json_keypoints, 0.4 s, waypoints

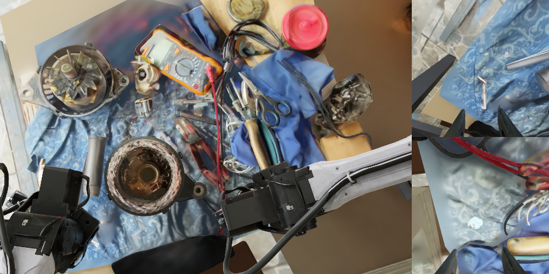R 83 -69 46, 10 -5 -99, 99 -10 10, 48. L 180 273 47, -1 2 -100, 47 -88 -2, 35. Camera 85 69 1036, 15 -8 -99, -47 -88 0
{"right": {"points": [71.4, -62.9, 164.8, 49.7, -65.9, 42.1, 116.7, -72.5, 49.0]}, "left": {"points": [181.1, 271.3, 166.6, 193.0, 248.9, 46.1, 166.8, 297.6, 47.2]}}

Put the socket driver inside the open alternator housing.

{"right": {"points": [70.0, -55.1, 169.1, 48.7, -54.8, 46.4, 114.6, -60.6, 52.9]}, "left": {"points": [181.0, 269.4, 165.5, 192.9, 246.3, 45.1, 166.2, 294.7, 45.9]}}
